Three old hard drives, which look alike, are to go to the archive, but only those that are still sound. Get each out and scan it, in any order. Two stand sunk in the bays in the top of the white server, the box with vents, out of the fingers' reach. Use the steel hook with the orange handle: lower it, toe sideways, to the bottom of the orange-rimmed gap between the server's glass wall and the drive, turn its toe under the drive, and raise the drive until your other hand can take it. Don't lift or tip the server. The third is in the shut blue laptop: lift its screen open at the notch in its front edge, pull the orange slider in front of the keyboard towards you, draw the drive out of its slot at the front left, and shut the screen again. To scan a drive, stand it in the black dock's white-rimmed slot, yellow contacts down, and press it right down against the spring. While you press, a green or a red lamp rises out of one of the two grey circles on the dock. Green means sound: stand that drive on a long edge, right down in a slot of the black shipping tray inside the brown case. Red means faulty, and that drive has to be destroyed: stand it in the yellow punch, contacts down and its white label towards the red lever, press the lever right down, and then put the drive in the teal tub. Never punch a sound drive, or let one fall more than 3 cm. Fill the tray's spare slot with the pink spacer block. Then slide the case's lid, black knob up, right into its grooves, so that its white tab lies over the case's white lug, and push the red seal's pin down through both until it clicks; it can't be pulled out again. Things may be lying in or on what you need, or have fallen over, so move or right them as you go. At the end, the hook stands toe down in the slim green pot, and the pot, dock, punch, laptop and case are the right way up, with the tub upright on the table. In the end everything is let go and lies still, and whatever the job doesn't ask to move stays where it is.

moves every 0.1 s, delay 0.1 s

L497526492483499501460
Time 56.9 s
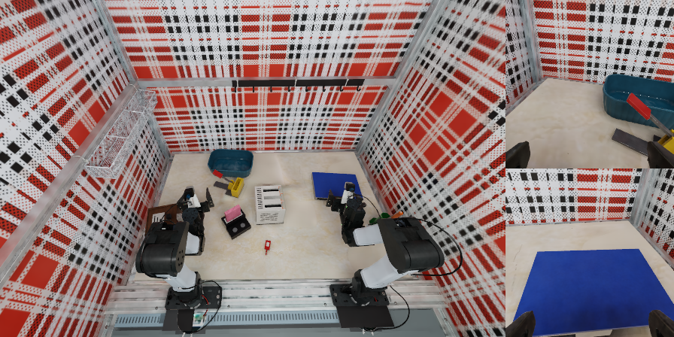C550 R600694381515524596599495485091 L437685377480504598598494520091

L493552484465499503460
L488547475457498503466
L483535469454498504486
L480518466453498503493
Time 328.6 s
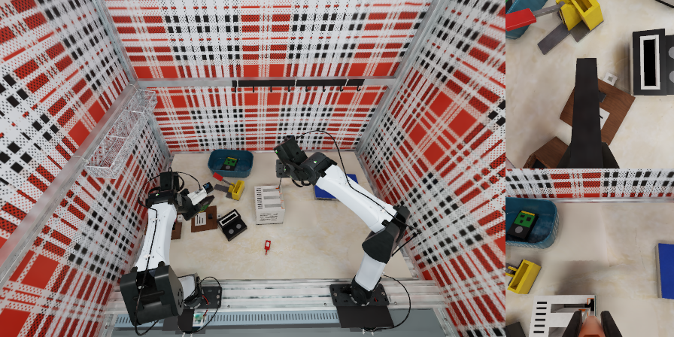C550 R531651382492569572600504507014 L443680355519587547557529423015

L431494493472509549490
L432493494470511548490
L434494495469513546490
L437494496468514544490
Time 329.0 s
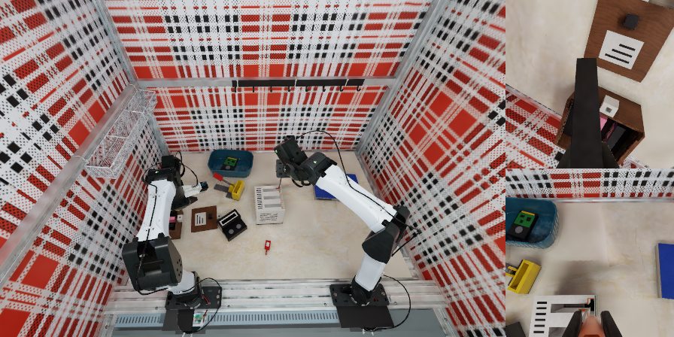C550 R531651382492569572600504507014 L425678358483595526538530412015

L443496496469513540490
L447495497471512536490
L456497497476510529490
L462497498480508524490
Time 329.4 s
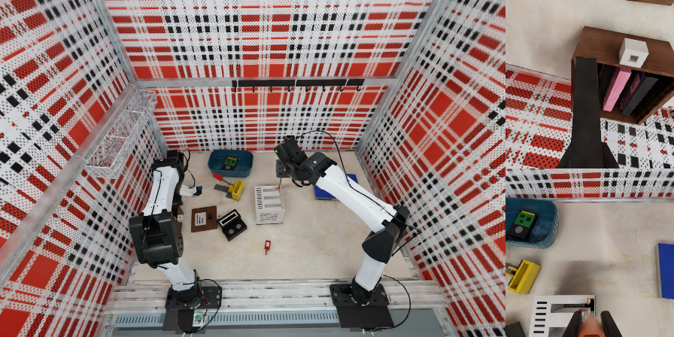C550 R531651382492569572600504507014 L412680360458590508521518404015

L472501495485505518490
L479504493487504514490
L484502492490502512490
L486501491491501510490
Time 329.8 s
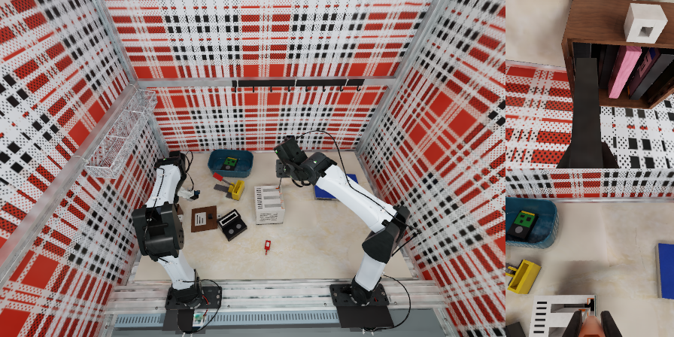C550 R531651382492569572600504507014 L406683361447585501512508401015

L488499491492501509490
L489498492492501508490
L489498491492501508490
L489498491492501508490
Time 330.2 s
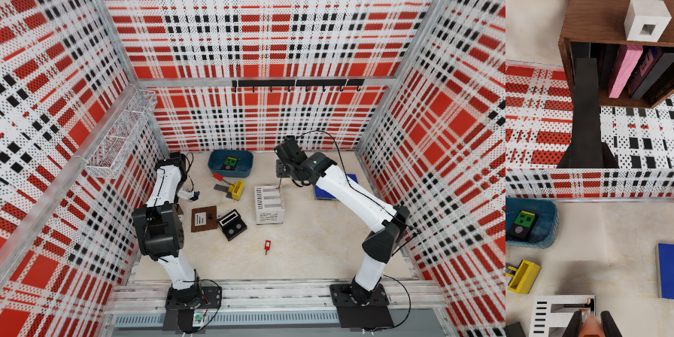C550 R531651382492569572600504507014 L406684361445584500511507401015

L490498492493500507490
L492498493494500506490
L495498494496500504490
L497498495498500502490
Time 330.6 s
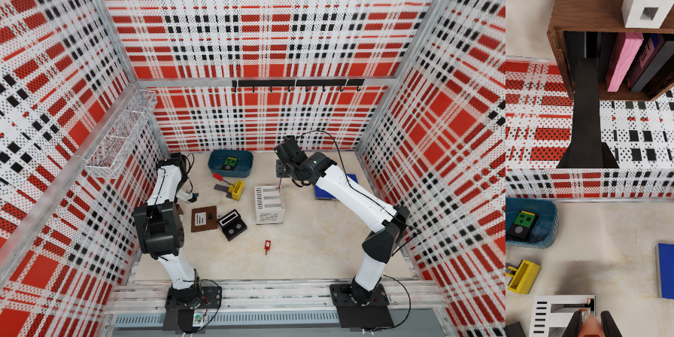C550 R531651382492569572600504507014 L404684360442581497510504401015

L499498497
L500499498
hold
hold
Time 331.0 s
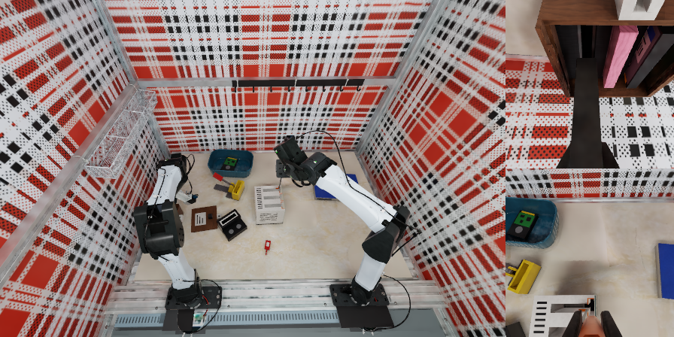C550 R531651382492569572600504507014 L403683359440580495510502401015

hold
L501502503503501500490
L502505507505503500490
L502510506506503500490
L502509507507503501490
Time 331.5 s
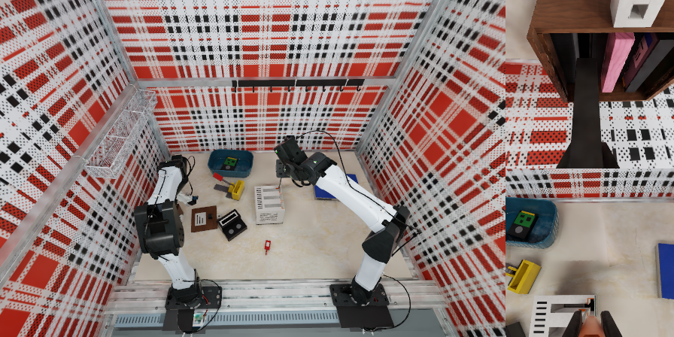C550 R531651382492569572600504507014 L403685359440580494509500400015

L502504508508502501490
L502501508507501500490
L502500507507501500490
L503501505506501500490
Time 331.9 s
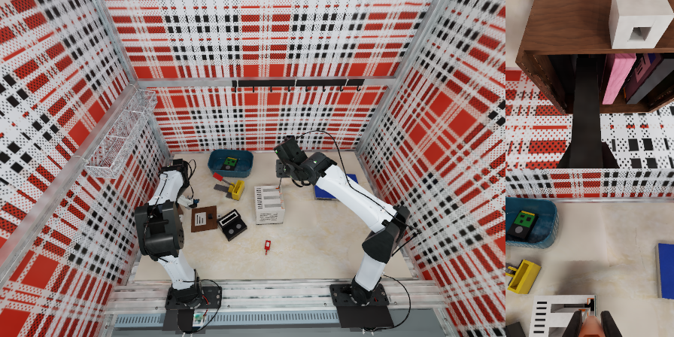C550 R531651382492569572600504507014 L403690358440580496508501400015

L503501504505501500490
L502501506504501500490
L502502507504500500490
L502502507503500500490
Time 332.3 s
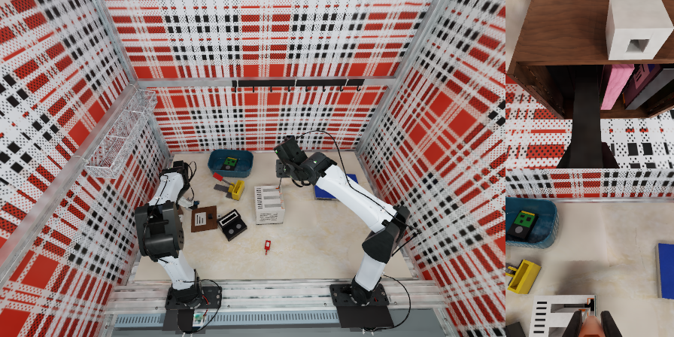C550 R531651382492569572600504507014 L403691357440580496508501400015

L502502506
L502501506
L502501506
L502501506
L502501506
L502501505
L501501504
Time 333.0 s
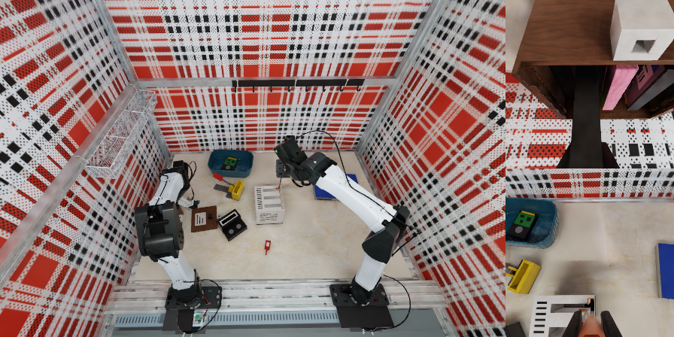C550 R531651382492569572600504507014 L403692358440580497508503400015

L501501503
L501501502
L501501501
L501501501
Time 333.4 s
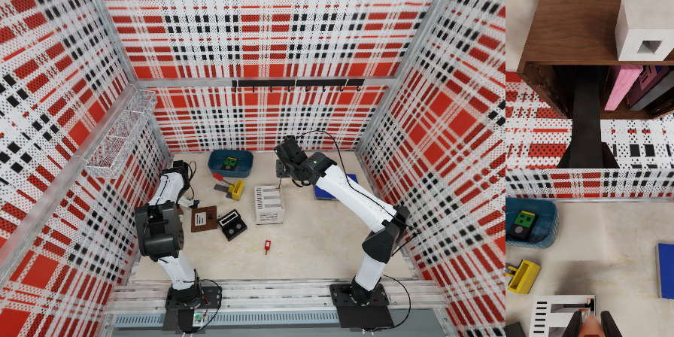C550 R531651382492569572600504507014 L403692358439580498508503400015

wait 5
L501500502
L502499503501500500490
L501499503
L500499503
L500498503
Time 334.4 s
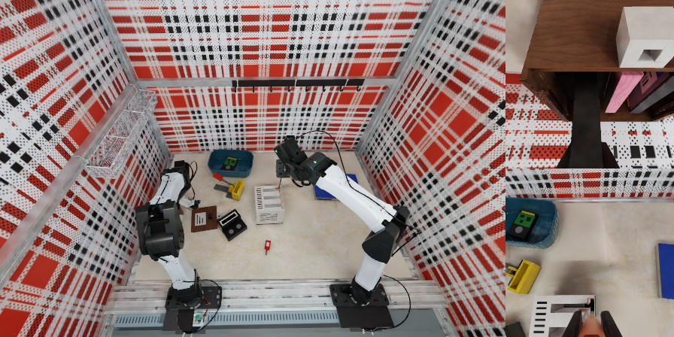C550 R531651382492569572600504507014 L404692359439580498508503400015

L499498502
L499498502
L499498502
L500498502
hold
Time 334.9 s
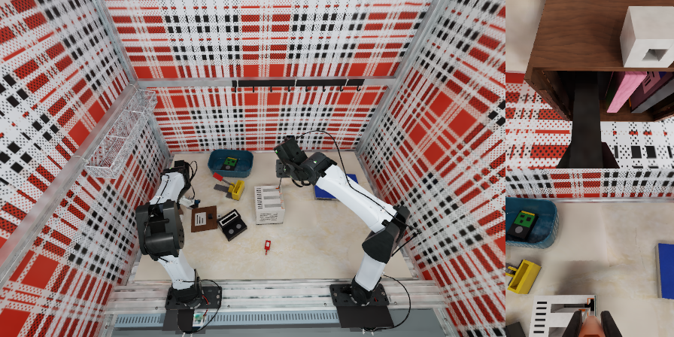C550 R531651382492569572600504507014 L404692359439580498508504400015

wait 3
L500501498
L500501498
L500501498
L500501497
L500501497
L500501497
L500501497
L501501497
L501500497
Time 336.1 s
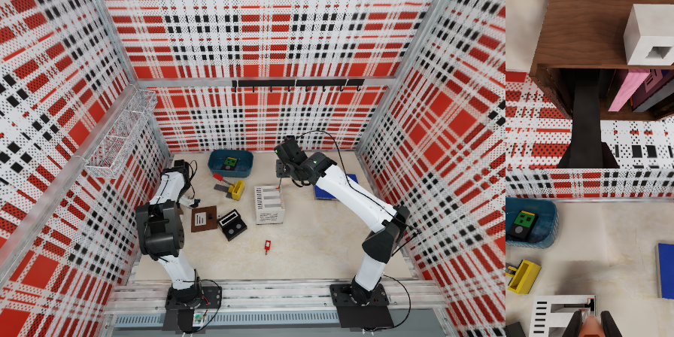C550 R531651382492569572600504507014 L404692360439579499508504400015

L500500498
hold
hold
L500498500
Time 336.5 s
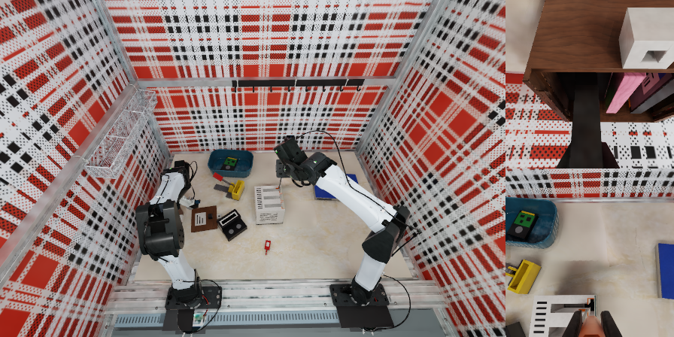C550 R531651382492569572600504507014 L404692359439580498508504400015

L500498500
L500498500
L500500501
L499502501
L499503501499499500490
L499505501
L500506501
L499507502
L499508502
L499507501
L500507501
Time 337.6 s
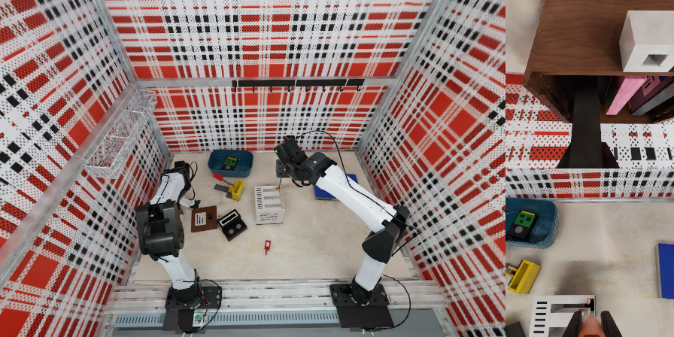C550 R531651382492569572600504507014 L404693359439580498508504400015

L500507500
L500507500
L500507500
L500506500
L500505500
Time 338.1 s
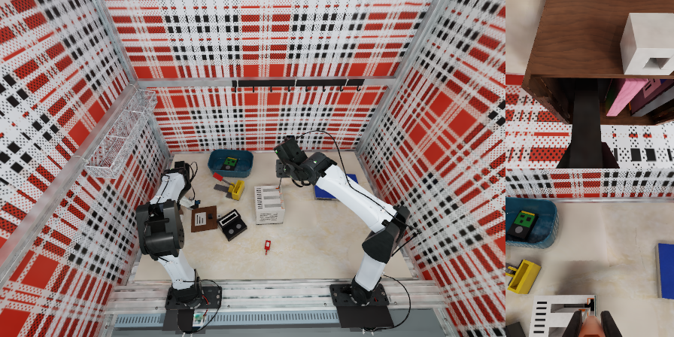C550 R531651382492569572600504507014 L404693359439580498509504400015

L499503500
hold
hold
hold
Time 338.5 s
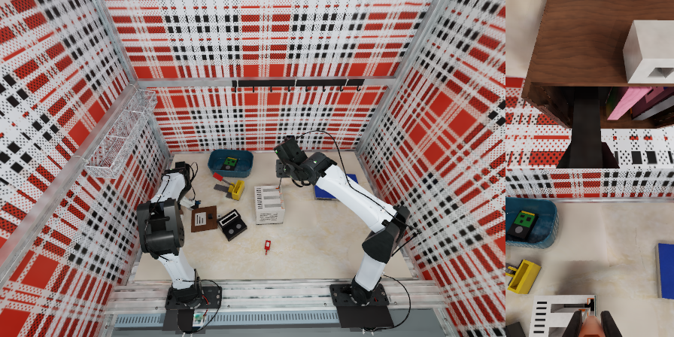C550 R531651382492569572600504507014 L404695359440580497509503400015

L503500501499500500490
L506500501
L505499500
L504497500
L502496500
L501496500
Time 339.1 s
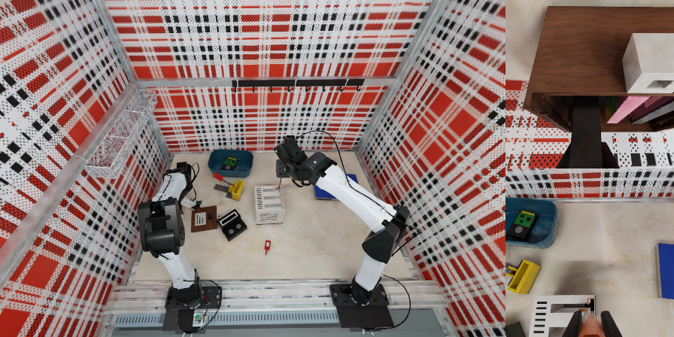C550 R531651382492569572600504507014 L405696360440580497509503400015

L500500500
L500503501500500499490
L500507501500501497490
L500510501500501496490
L499511501500501494490
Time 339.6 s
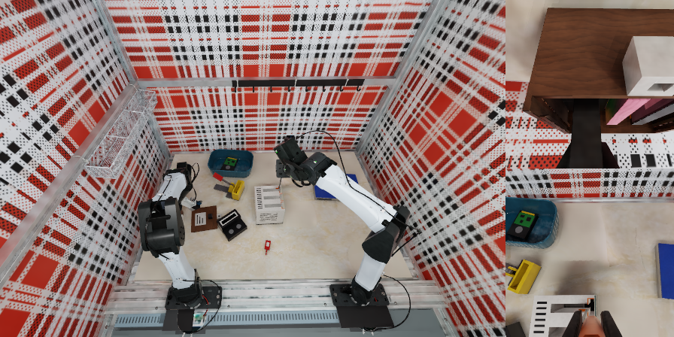C550 R531651382492569572600504507014 L405696360440580496510503400015

L499513501500501492490
L498514501501501491490
L497513501501501491490
L497513501501501493490
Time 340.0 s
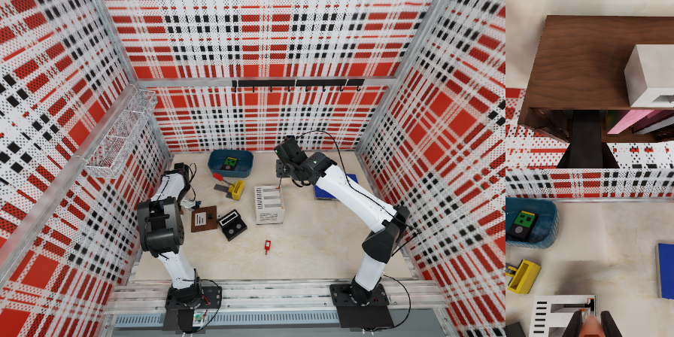C550 R531651382492569572600504507014 L404698360444583496510503401015

L497513501501501494490
L498514501500501496490
L498514500
L499512500
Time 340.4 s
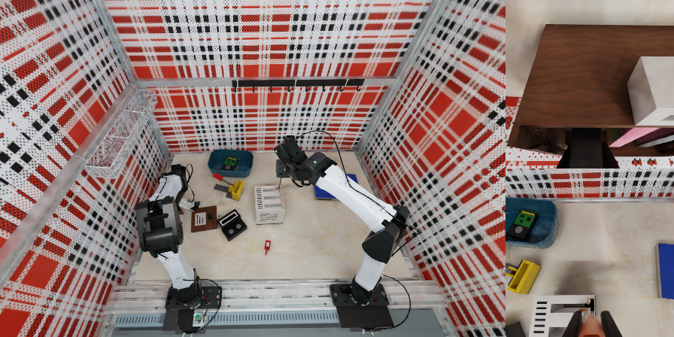C550 R531651382492569572600504507014 L403701359448585497510503401015

L499511499
L499510499
L499508499
L499506499
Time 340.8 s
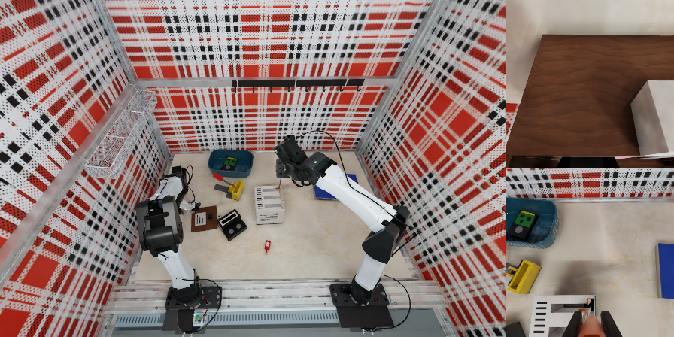C550 R531651382492569572600504507014 L403704359448586497510503401015

L499504500
L499504499
L499503499
L499503498
L499503498
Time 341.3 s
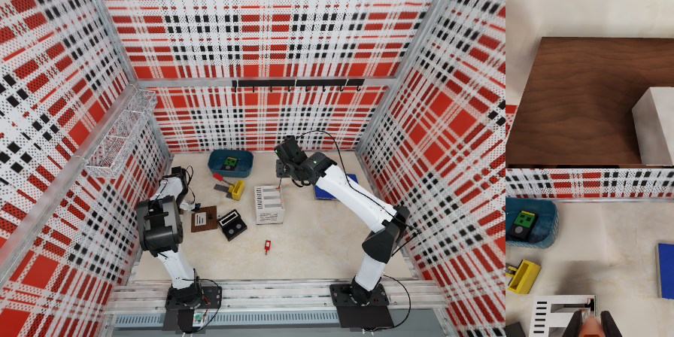C550 R531651382492569572600504507014 L403705359449586498510503401015

L500502499
hold
hold
hold
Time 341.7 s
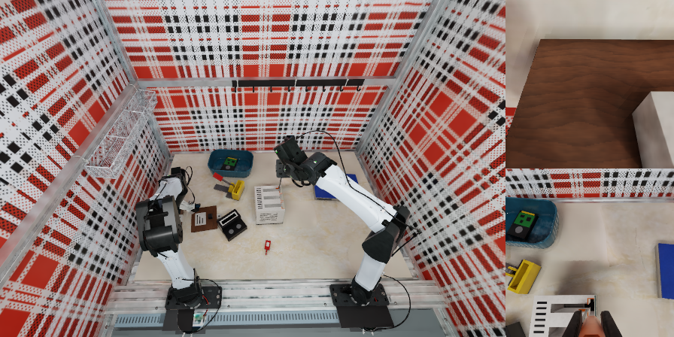C550 R531651382492569572600504507014 L403705359450586498510503401015

R501495499499500499490 L500500500499500500514
R503490497498500498490 L500500500499500500509
R501484499499500500490 L501491495497500500507
R499485501 L502482491495500499500
R498496501 L501470494497500499500
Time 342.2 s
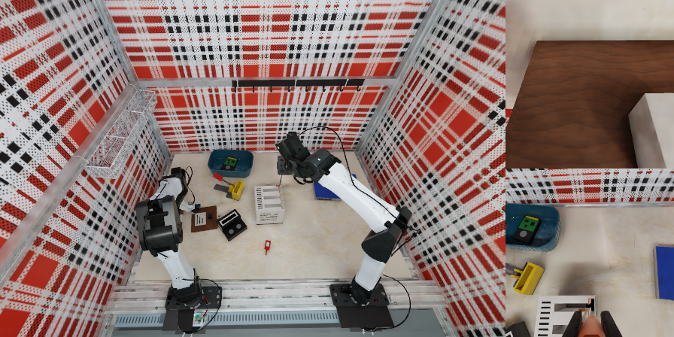C550 R531645382491568573600506507014 L403705359450586496510501400024

R498506501497500498490 L500460498
R514513497496507498490 L500459500502500501500
R529514495496515499490 L500461500503500501500
R549516488496523499490 L501472497
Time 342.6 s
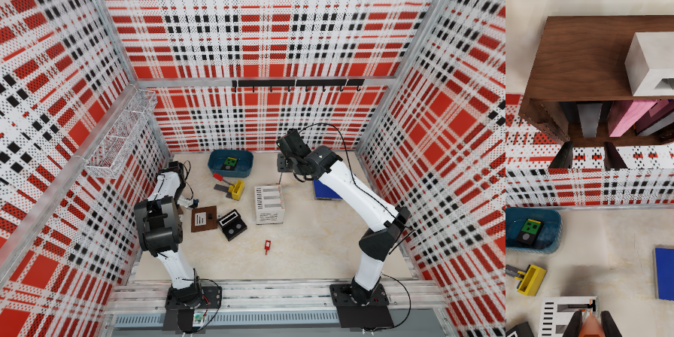C550 R531643382491568573600506507014 L403698360450587496510500400024

R567510482497528499490 L501480497
R580503476499532500490 L501487497
R585500474501534500490 L501488497
R587503473501535500490 L501488499
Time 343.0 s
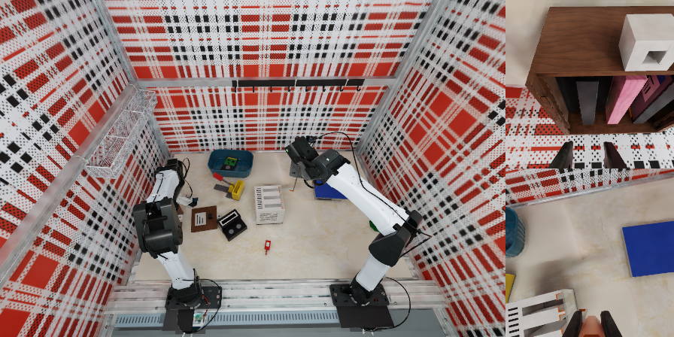C550 R550649377510572568598505480014 L403694360450586496510501400024

R586508474500535499490 L501488499
R585510474499534498490 L500488500
R583510474499534497490 L500491500
R583509473500533497490 L500495500
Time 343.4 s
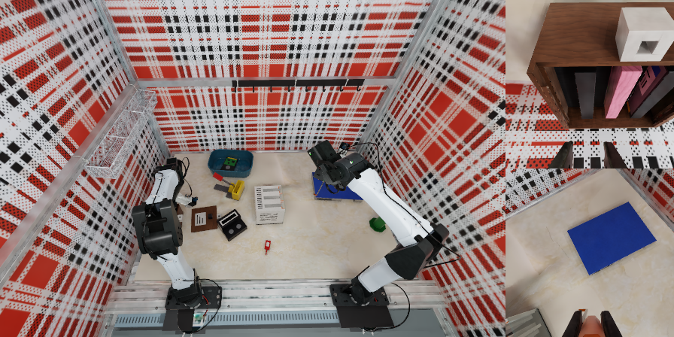C550 R576651371532573561585506448014 L403692359450586497510502400024

R582508472500533496490
R583508472500532496490
R581507472500532496490
R580508471499531495490
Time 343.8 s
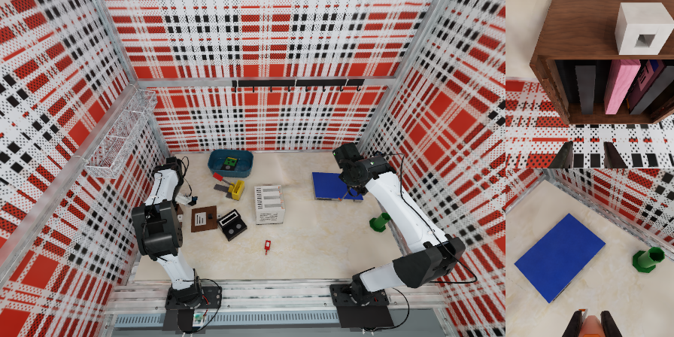C550 R599653365549573548565506424014 L403691359450586497510502400024

R579508472499531495490
R571508474499528495490
R563506476499525495490
R546505481499518496490
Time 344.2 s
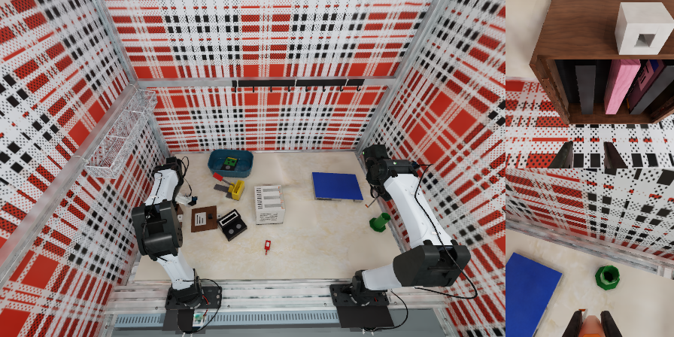C550 R628657356565572525532504405014 L403691359450586497510502400024

R535505486498514496490
R519505492497508497490
R511505495496504497490
R505505497496502497490
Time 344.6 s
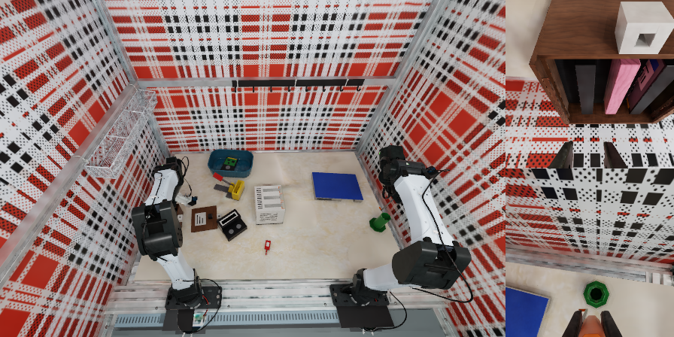C550 R638657352569571517519505402014 L403691359449586497510502400024

R505504497496502497490
R505505497496502498490
R504505496496502498490
R504505496496501498490
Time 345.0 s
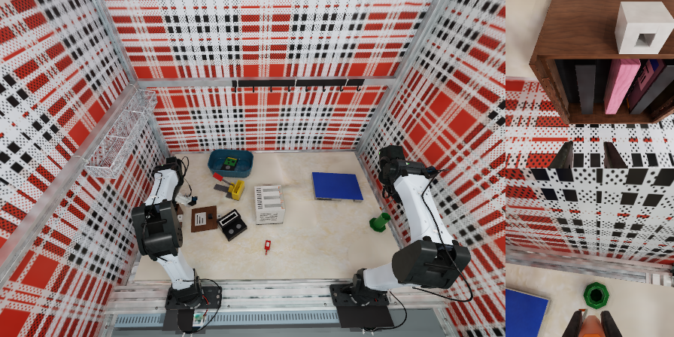C550 R638657353569570517519505402014 L403691359449586497510502400024

R503503497497501499490
R502501498
hold
hold
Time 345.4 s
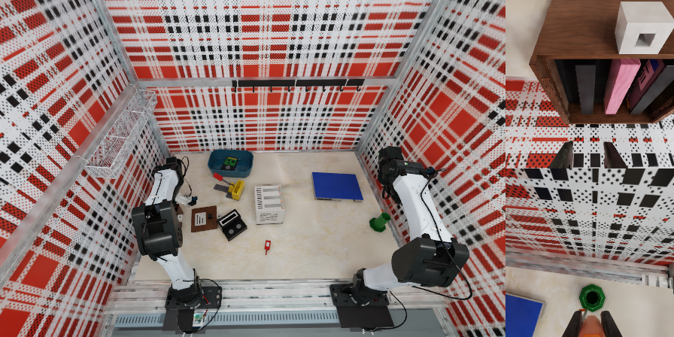C550 R639658352570570514518502402014 L403691359449586497510502400024

hold
hold
hold
hold
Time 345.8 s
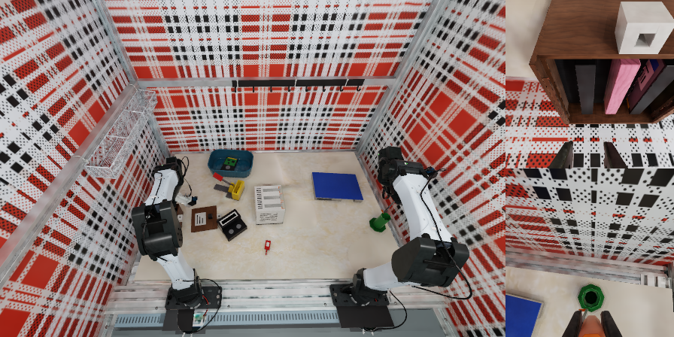C550 R639659352570570513517501402014 L403691359449586497510502400024

hold
R499498501
R500498501
R506499500502499499490
R512500498502498498490
R515503494502499498490
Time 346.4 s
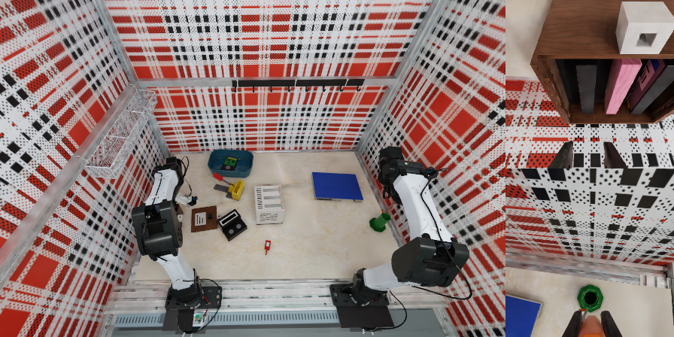C550 R640658351570570513517501402014 L403691359449586497510503400024

R513504490
R506502494
R501500499503498500490
R498501503502498500490
